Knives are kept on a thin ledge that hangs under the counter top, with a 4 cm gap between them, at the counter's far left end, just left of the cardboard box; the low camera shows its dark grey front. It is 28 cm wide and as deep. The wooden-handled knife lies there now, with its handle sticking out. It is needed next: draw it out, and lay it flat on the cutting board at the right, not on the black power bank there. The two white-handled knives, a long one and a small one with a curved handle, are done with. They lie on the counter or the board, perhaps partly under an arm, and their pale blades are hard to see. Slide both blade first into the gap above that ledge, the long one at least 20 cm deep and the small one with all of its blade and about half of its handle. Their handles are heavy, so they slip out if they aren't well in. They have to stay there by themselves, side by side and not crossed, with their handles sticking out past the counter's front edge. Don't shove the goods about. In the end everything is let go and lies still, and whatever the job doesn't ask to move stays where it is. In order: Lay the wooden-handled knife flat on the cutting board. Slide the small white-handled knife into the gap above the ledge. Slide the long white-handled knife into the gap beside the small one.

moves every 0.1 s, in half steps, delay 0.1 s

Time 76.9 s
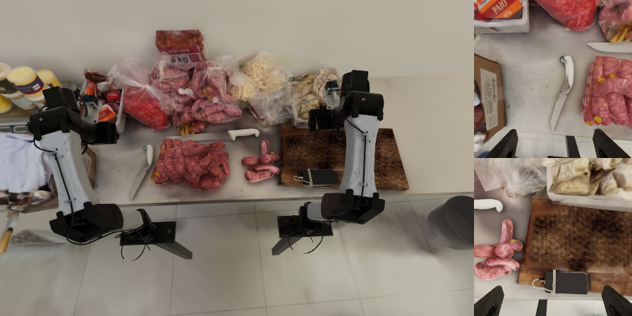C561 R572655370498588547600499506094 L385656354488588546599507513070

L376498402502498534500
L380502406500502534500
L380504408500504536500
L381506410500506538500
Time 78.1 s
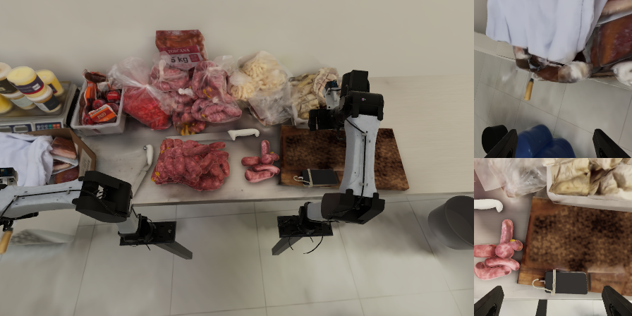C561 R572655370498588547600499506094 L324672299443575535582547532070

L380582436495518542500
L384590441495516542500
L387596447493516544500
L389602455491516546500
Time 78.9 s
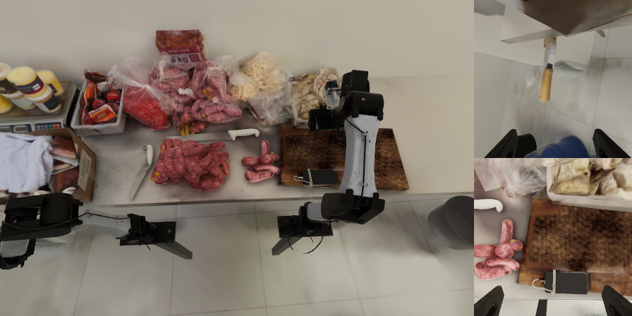C561 R572655370498588547600499506094 L293715281429561535570569521070

L413592484483508553500
L430558492485508547500
L440530494485506541500
L452490495490506533500
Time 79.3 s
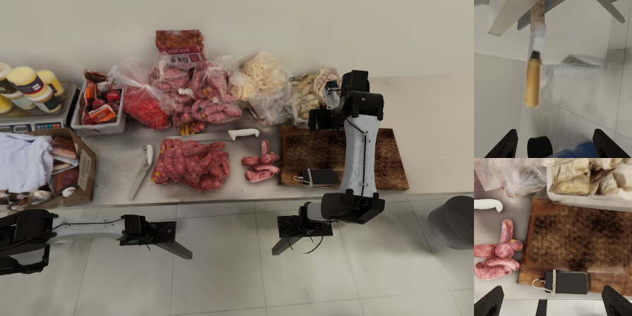C561 R572655370498588547600499506094 L284737278422552533559579514070

L460470495492504528500
L476472500497504518500
L486484503499504510500
L490494505502504506500
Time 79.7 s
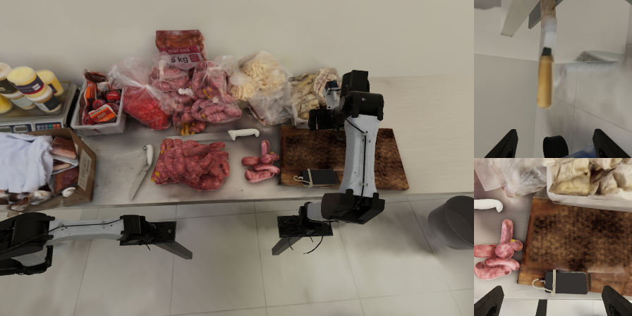C561 R572655370498588547600499506094 L280735276416545531550586510070

L492496505502504504500
L494498506
L500504506
L502504506
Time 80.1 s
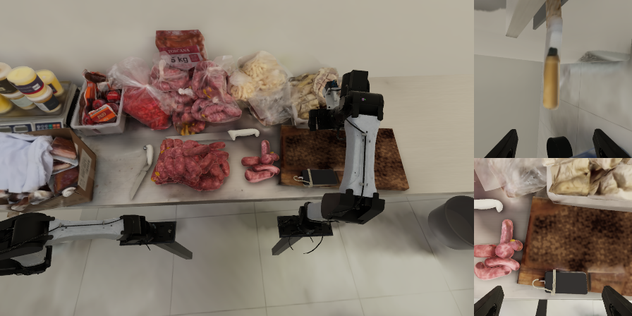C561 R572655370498588547600499506094 L279734276415543532548587510070

L502504504
hold
hold
hold
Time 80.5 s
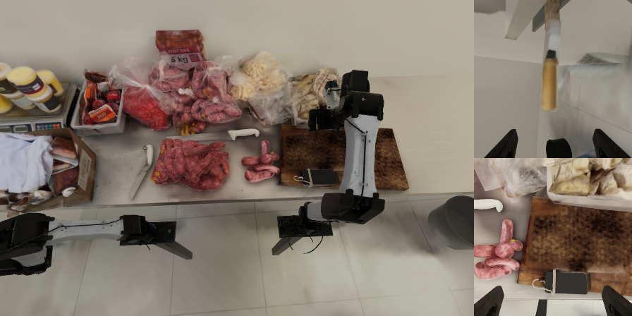C561 R572655370498588547600499506094 L279735277416543533548587510070

L481510509497498512500
L463520516495498522500
L434536524492496538500
L414538527487492551500
L403520520486488555500
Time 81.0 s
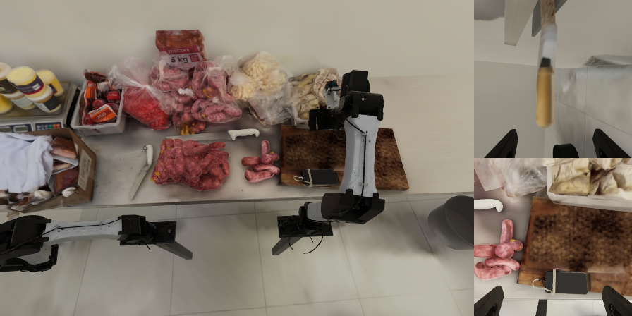C561 R572655370498588547600499506094 L273742281413535534540591507070

L401496514488486555500
L410470504491486550500
L416462497493488542500
L440472492496488528500
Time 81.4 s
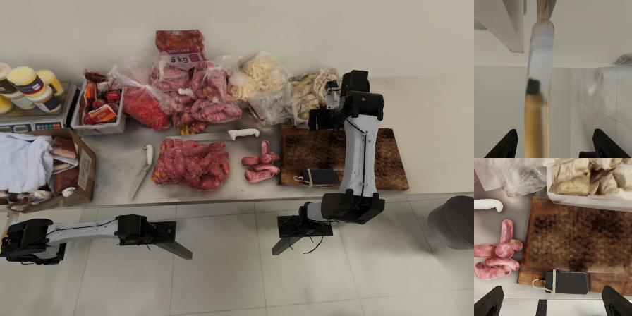C561 R572655370498588547600499506094 L258747287407515533517599502070

L458486491497490518500
L481498491499490508500
L493502492500490504500
L497502490500492502500
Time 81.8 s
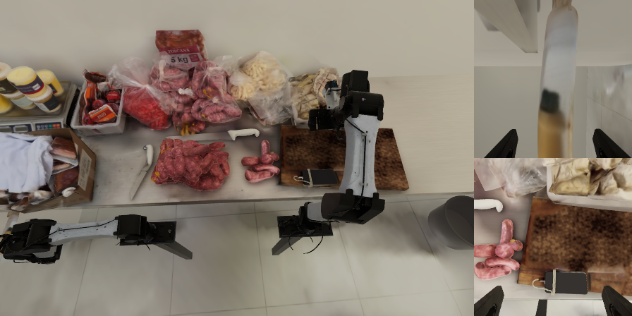C561 R572655370498588547600499506094 L251745288405506532507600500070

L497500488500492502500
L499500488502492500500
L499500488502492500500
L499500490502494500500
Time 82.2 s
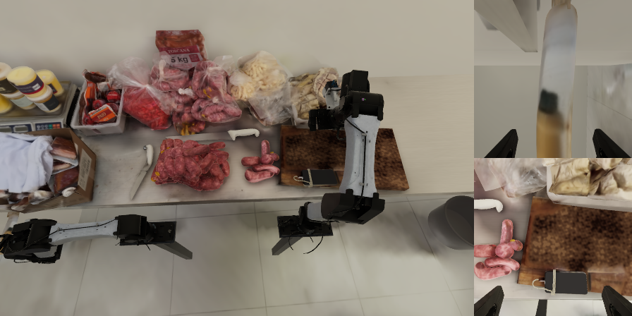C561 R572655370498588547600499506094 L251745288405506531506600500070

L501500492
L500502496
hold
L502504498
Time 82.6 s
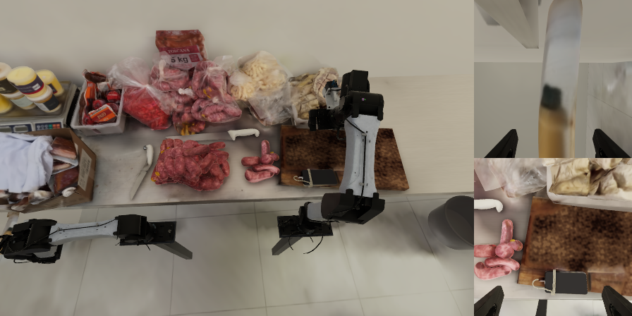C561 R572655370498588547600499506094 L251744287404505529506600501070

hold
hold
L502502500498500500460
L502502500498500500460
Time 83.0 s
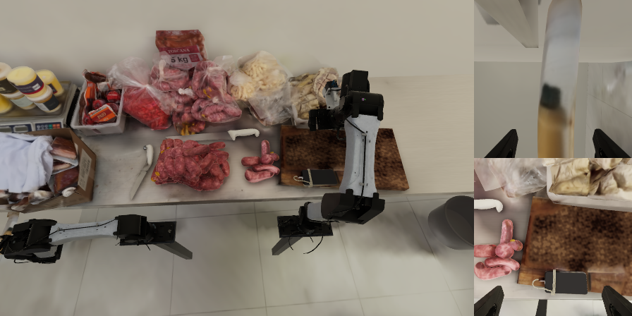C561 R572655370498588547600499506094 L251745287404505528506600501061

L502502500500500500460
L502502500498500500468
L502502500500500500475
L502502500500500500475
